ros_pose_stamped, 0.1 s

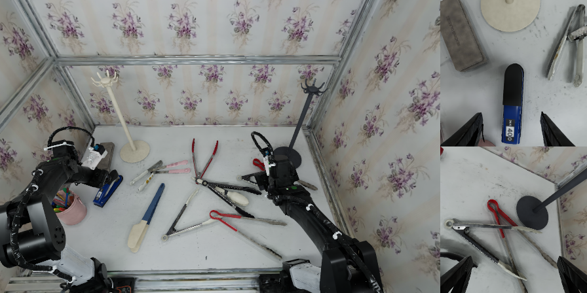R 358 -284 162, 78 -15 -60, 12 -91 39, 93. L 369 383 115, 47 -13 -87, -31 -95 -3, 64. Camera -136 -58 891, 65 -2 -76, -2 -100 2
right_pose: {position: {x: 0.3580, y: -0.2837, z: 0.1616}, orientation: {x: 0.884, y: 0.142, z: 0.419, w: 0.153}}
right_gripper: {position: 0.0934}
left_pose: {position: {x: 0.3687, y: 0.3828, z: 0.1148}, orientation: {x: 0.955, y: -0.158, z: 0.251, w: 0.025}}
left_gripper: {position: 0.0644}

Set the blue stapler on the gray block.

right_pose: {position: {x: 0.3568, y: -0.2821, z: 0.1636}, orientation: {x: 0.885, y: 0.155, z: 0.411, w: 0.154}}
left_pose: {position: {x: 0.3615, y: 0.3780, z: 0.1151}, orientation: {x: 0.956, y: -0.171, z: 0.236, w: 0.044}}
left_gripper: {position: 0.0639}
